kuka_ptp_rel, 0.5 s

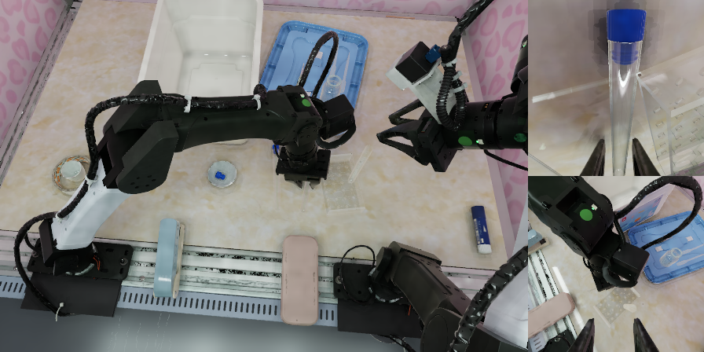R joints -15 60 77 -92 -43 -69, 181 -237 283, 36 60 -71, 85 -52 -1, 36. L joints -61 136 113 -59 12 -54, 200 -145 17, -13 -21 -97, -13 -97 23, 26. Camera -99 -71 704, 41 3 -91, 8 -100 0

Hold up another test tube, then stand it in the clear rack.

R: PTP_REL {A1 0.00, A2 0.00, A3 0.00, A4 0.00, A5 0.07, A6 0.00}
L: PTP_REL {A1 0.03, A2 -0.27, A3 -0.48, A4 0.53, A5 0.35, A6 -0.30}
L: GRIP(0.0)
